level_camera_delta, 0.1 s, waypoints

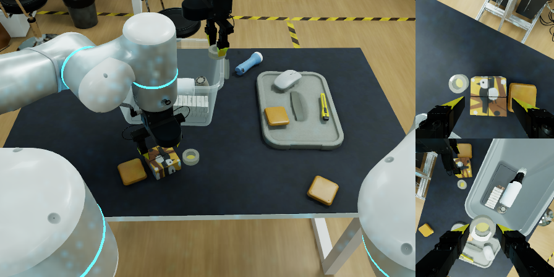R 30 539 766, 1 100 -3, -41 3 91, 48. L -119 726 580, 0 100 0, -87 0 -50, 81. Camera 795, 1 76 65, 100 -1 0

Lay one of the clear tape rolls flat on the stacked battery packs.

R468576513500500500456 L500500499501501500501
